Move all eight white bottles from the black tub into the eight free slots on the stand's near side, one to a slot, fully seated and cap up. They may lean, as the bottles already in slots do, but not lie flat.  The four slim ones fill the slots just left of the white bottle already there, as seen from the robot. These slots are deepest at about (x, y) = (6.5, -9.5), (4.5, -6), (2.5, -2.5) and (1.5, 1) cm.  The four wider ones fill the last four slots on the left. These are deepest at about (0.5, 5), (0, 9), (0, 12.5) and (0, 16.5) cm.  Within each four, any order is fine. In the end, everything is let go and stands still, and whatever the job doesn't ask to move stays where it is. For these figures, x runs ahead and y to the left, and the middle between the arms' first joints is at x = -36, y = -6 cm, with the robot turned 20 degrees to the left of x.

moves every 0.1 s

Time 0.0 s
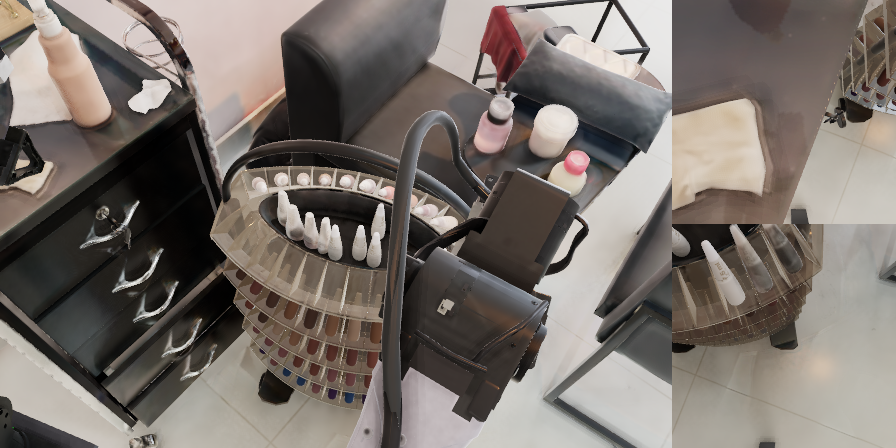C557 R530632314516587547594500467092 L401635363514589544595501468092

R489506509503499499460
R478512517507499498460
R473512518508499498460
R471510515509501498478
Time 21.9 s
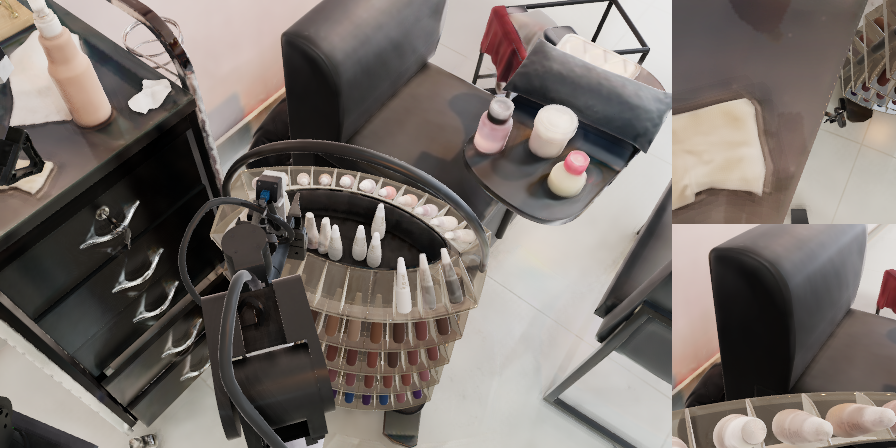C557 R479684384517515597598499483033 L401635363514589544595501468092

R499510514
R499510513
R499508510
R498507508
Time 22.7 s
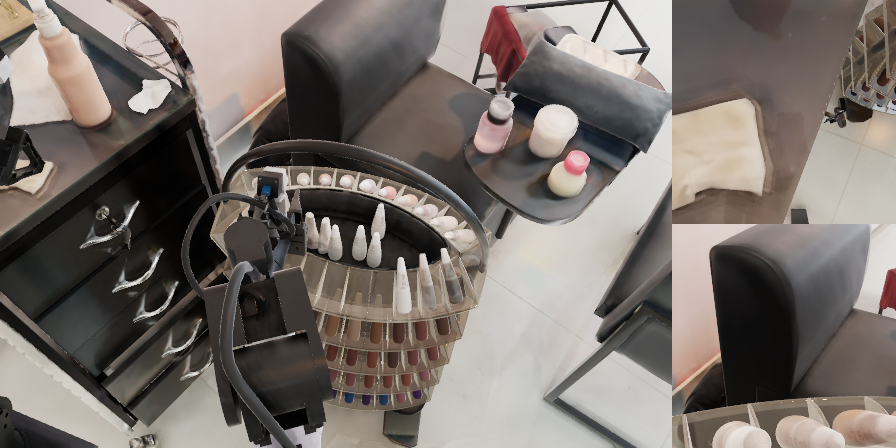C557 R479686387517516597599499483033 L401635363514589544595501468092

R500503503
hold
hold
hold
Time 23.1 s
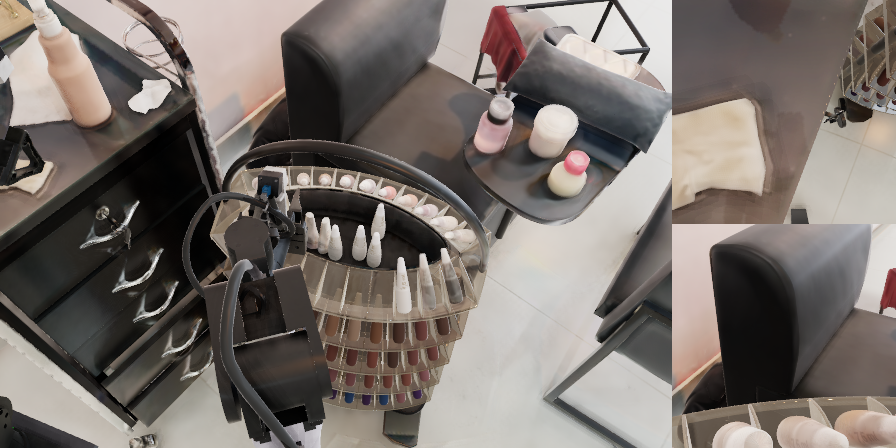C557 R479686388517516597599499483033 L401635363514589544595501468092

R500500500500500500495
R500501500500500500495
R500500500500500500492
R500500500500500500492
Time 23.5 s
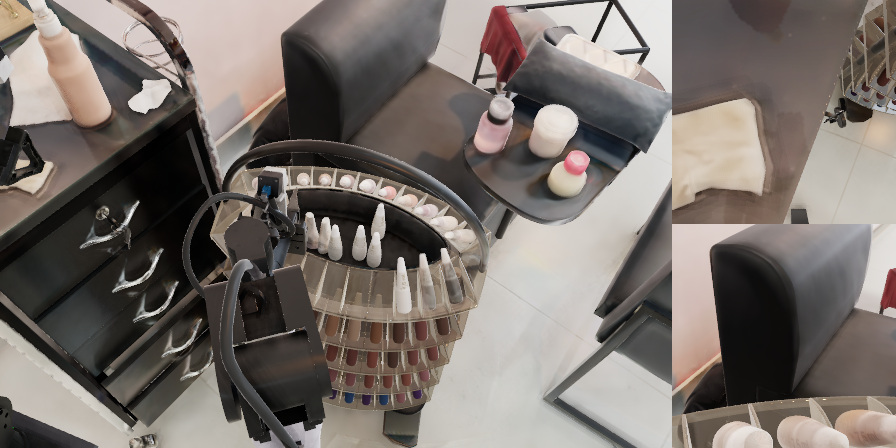C557 R479686388517516597599499483024 L401635363514589544595501468092

R500500500500500500492
R500500500500500500492
R500500500500500500492
R500500500500500500492
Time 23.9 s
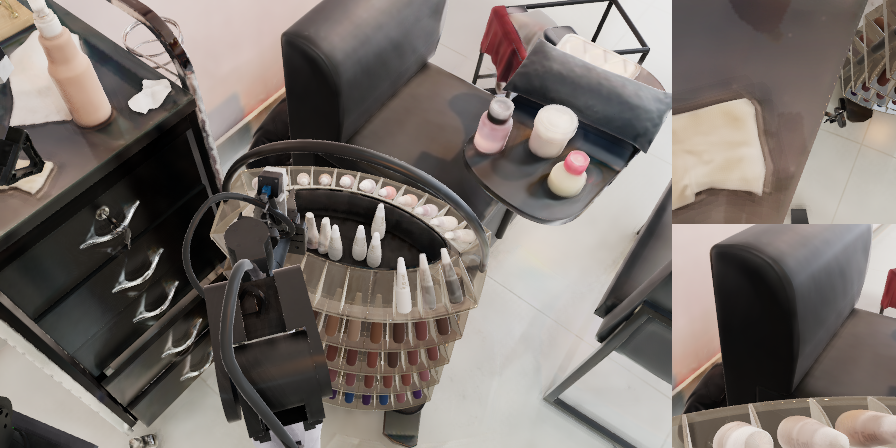C557 R479686388517516597599499483018 L401635363514589544595501468092

R500500500500500500495
R500500500500500500495
R500500500500500500506
hold
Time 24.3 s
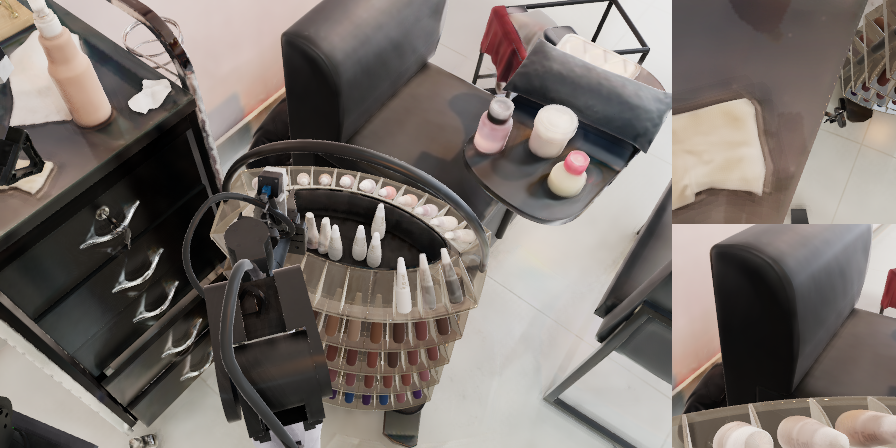C557 R479686388517516597599499483017 L401635363514589544595501468092

hold
hold
R500495498502501499500
R499491496504502498500
R499483493506503496500
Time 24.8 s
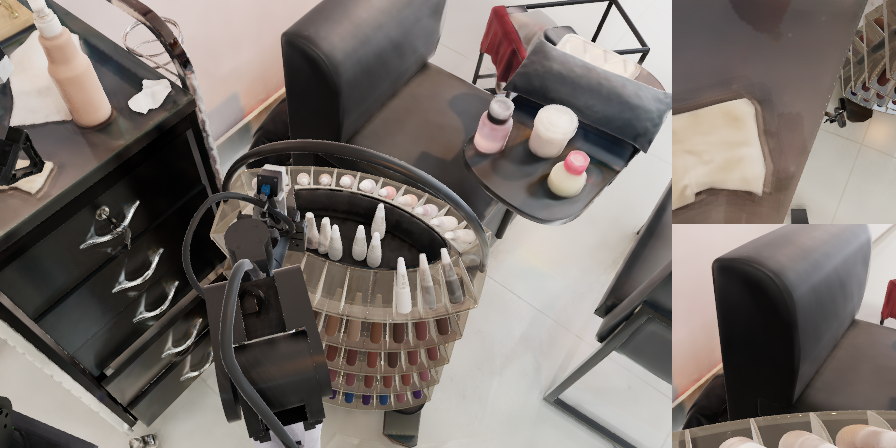C557 R479684388517511598599500483017 L401635363514589544595501468092

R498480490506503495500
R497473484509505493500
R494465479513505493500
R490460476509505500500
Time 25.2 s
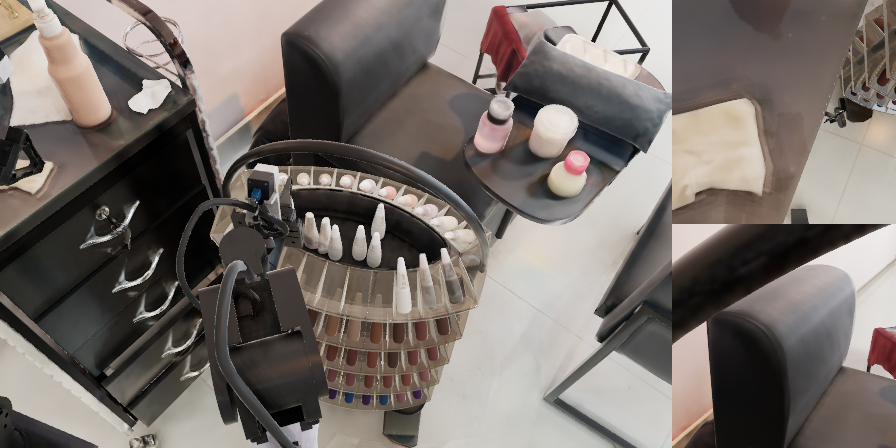C557 R479676386520499598598498480016 L401635363514589544595501468092

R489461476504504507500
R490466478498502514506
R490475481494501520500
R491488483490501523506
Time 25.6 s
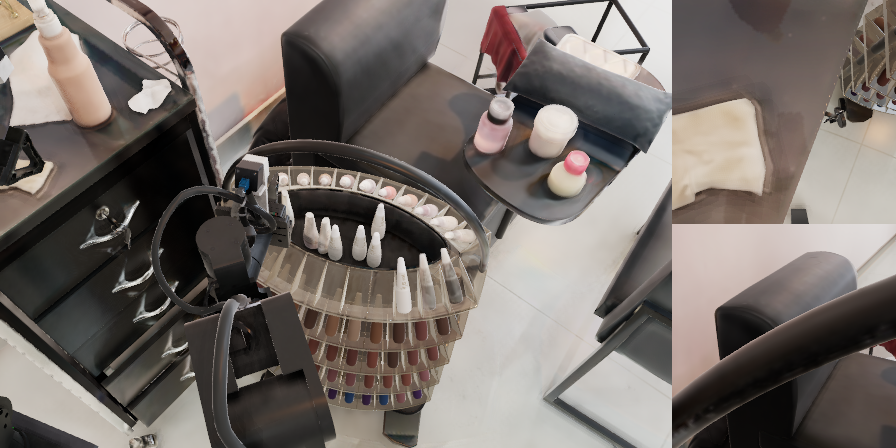C557 R475669381521509597598503479010 L401635363514589544595501468092

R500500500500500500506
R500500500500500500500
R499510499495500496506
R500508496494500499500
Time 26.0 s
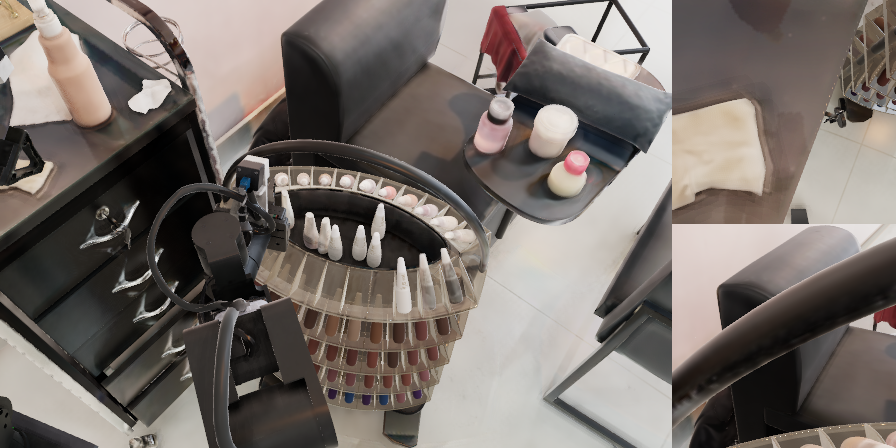C557 R475671381520512597598503479005 L401635363514589544595501468092

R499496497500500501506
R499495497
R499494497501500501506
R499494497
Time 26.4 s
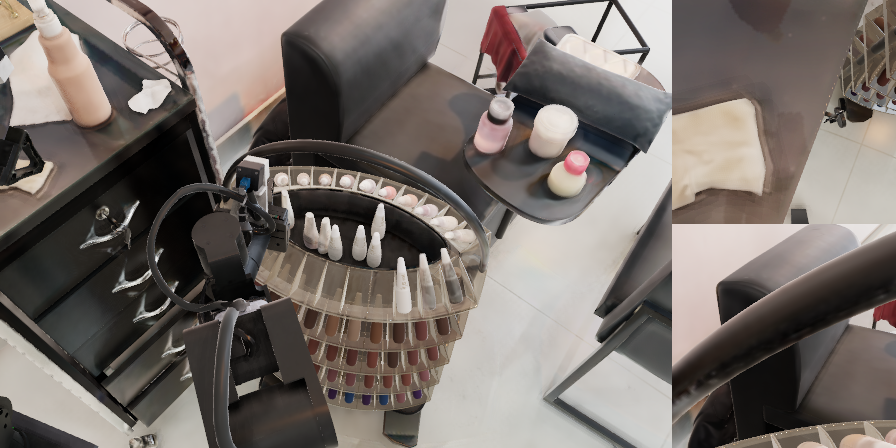C557 R475671381520513597598503479000 L401635363514589544595501468092

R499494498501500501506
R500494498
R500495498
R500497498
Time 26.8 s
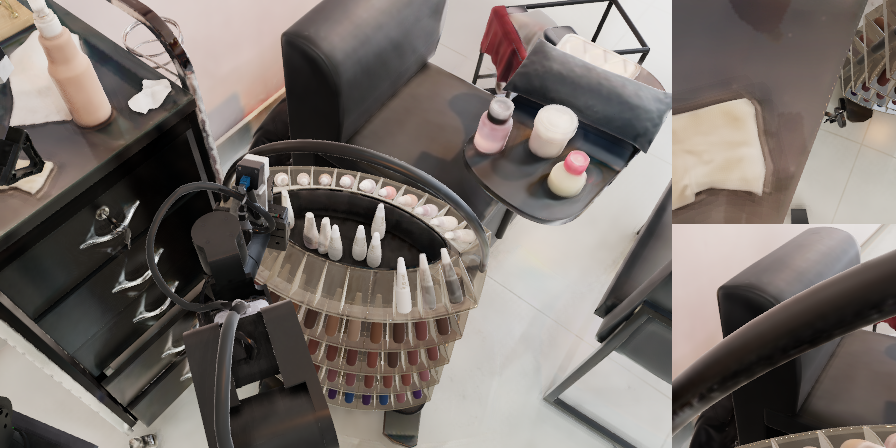C557 R475670381520512597598504479000 L401635363514589544595501468092

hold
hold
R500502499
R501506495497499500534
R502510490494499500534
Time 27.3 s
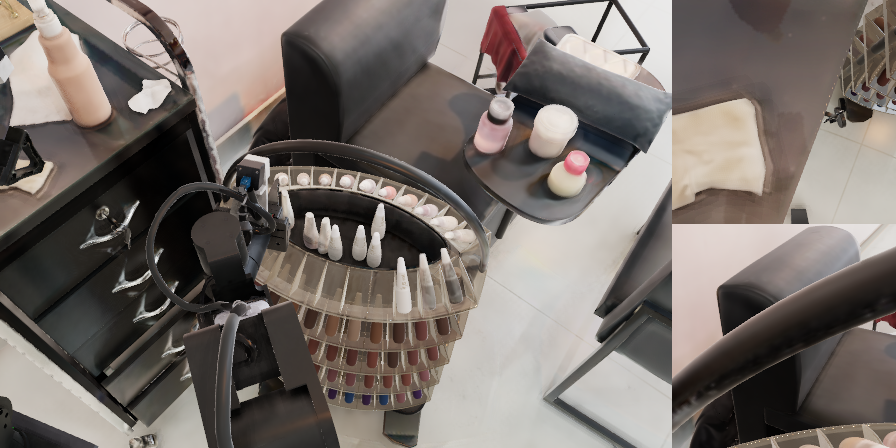C557 R475671380520514597598503479025 L401635363514589544595501468092

R503513487491498500517
R502512487491498501500
R501510488492498501500
R501508492495498501500
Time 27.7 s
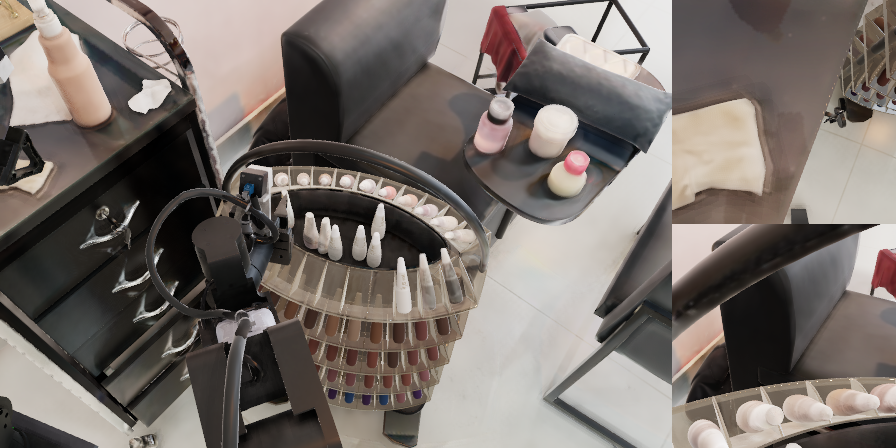C557 R476674376519523595598501480034 L401635363514589544595501468092

R501508493496498501500
R501509493495498500500
R502510493494499500500
R503508494495499501500
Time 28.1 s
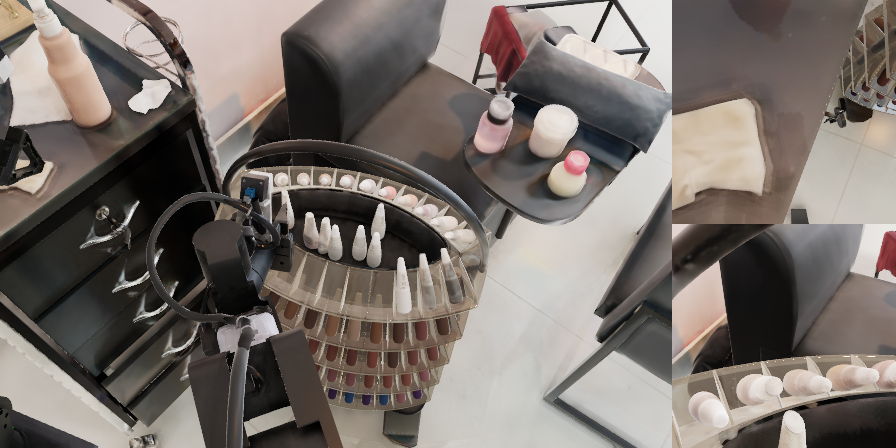C557 R476676374517528594598500482034 L401635363514589544595501468092

R503508494496499501500
R503507495496499501500
R503506497
R503504499
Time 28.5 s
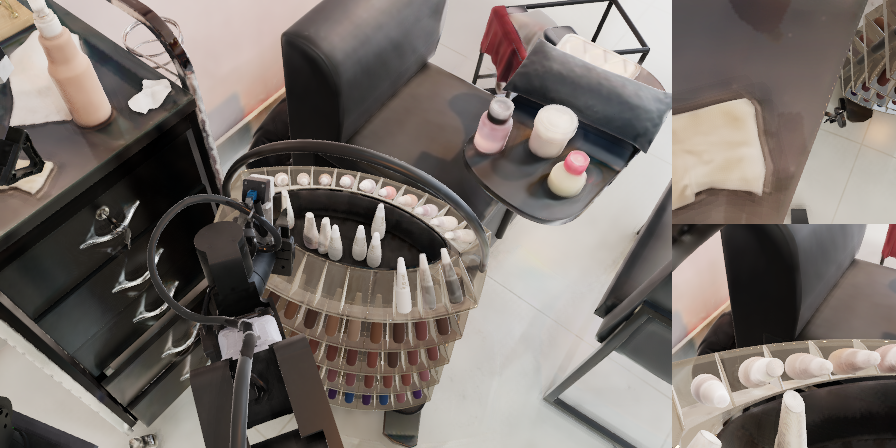C557 R475677372516531594599501483034 L401635363514589544595501468092

R503503499
R503504499
R503504499
R502504500
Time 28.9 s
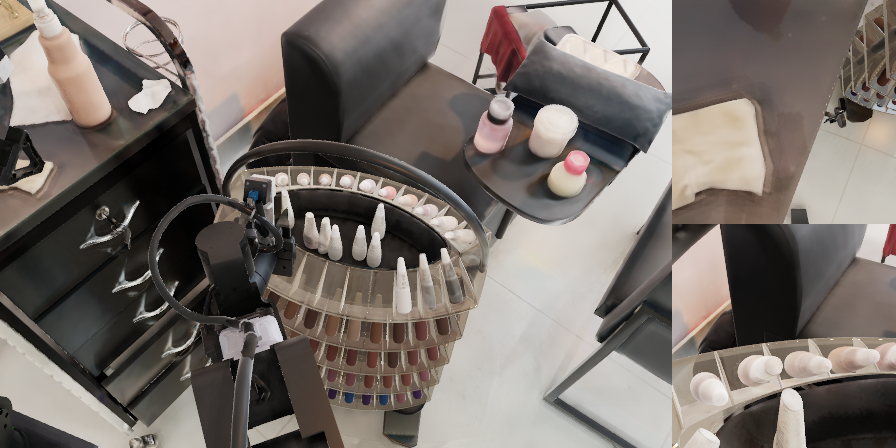C557 R476677372515532594599501483034 L401635363514589544595501468092

R501503500
R501502500
R500502500
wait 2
R501504506504500499500
R503506512508500498500
R505515519508500496500
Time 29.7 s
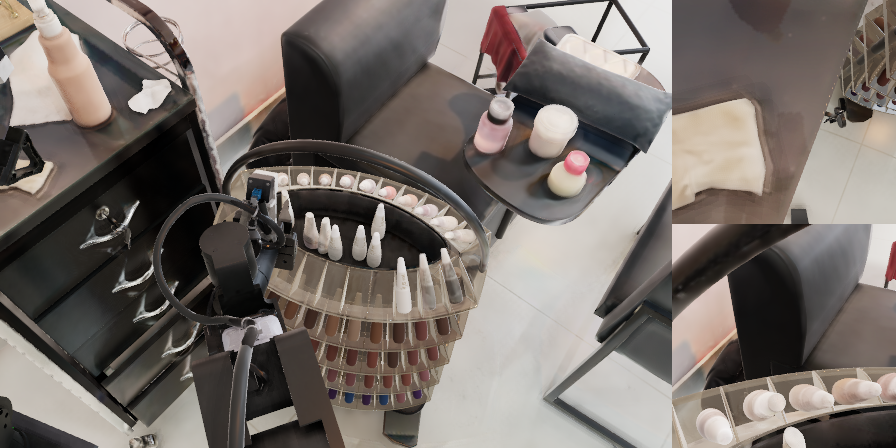C557 R477675375516523596598505483034 L401635363514589544595501468092

R507527521505500493500
R504523515502500493500
R502517516501499494500
R500507519503499496500
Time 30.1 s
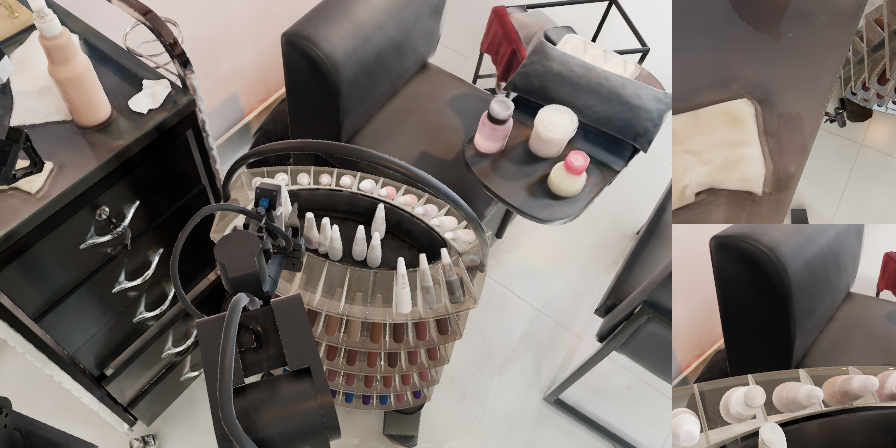C557 R479682379518519597598502482034 L401635363514589544595501468092

R501505521504499496500
R500506518503499497500
R499506516502499497500
R499505515502499497500
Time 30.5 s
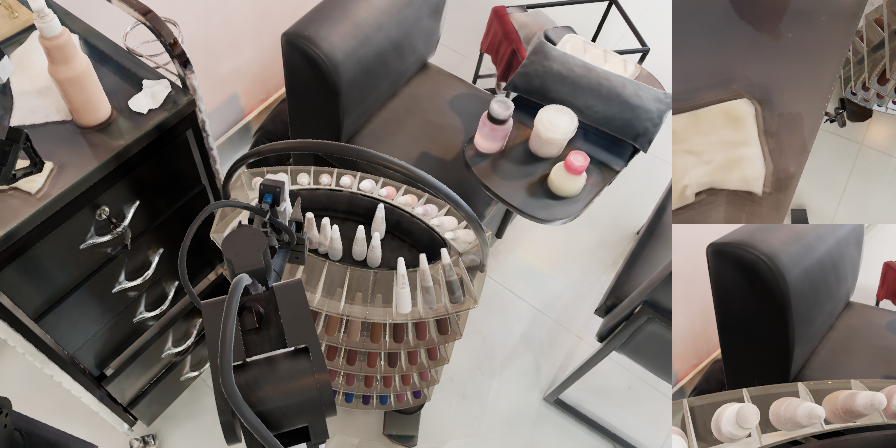C557 R480684383518517597598501482034 L401635363514589544595501468092

R499504515502499497500
R499504514
R499504514
R499503513
